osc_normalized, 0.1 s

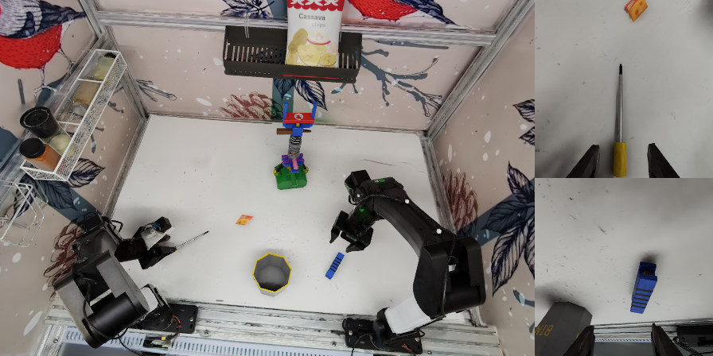R 221 -185 94, -24 26 -94, -42 -89 -14, 44. L 189 317 67, 41 -56 -72, -80 -60 1, 37. Camera -92 14 935, 53 3 -85, 8 -100 1

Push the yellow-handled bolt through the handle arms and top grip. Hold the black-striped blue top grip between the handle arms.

[-0.012, -0.004, -0.007, -0.007, 0.030, -0.018, 0.01, 0.000, 0.000, 0.000, 0.000, 0.000, 0.000, 0.16]
